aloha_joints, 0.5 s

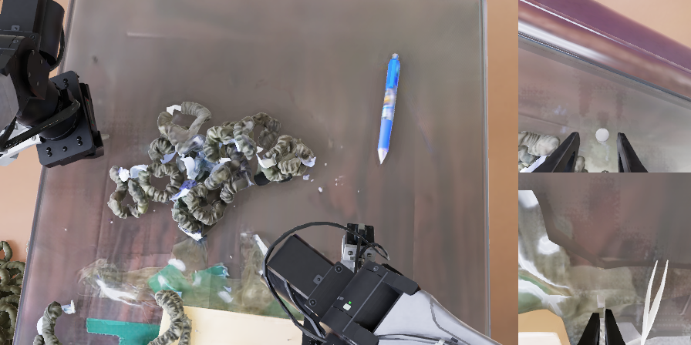R joints 52 105 65 -51 1 58, 186 -62 14, -1 -1 -100, -9 -100 1, 6. L joints -4 124 95 -57 9 -112, 424 260 21, 4 -15 -99, 95 31 -1, 38. Camera 142 10 840, 28 4 -96, 2 -100 -4
[-0.066, 2.165, 1.665, -1.003, 0.153, -1.960, 0.41, 0.913, 1.824, 1.138, -0.887, 0.009, 1.006, 0.07]

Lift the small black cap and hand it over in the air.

[-0.061, 2.172, 1.664, -1.000, 0.154, -1.961, 0.40, 0.919, 1.812, 1.126, -0.897, 0.017, 1.004, 0.02]
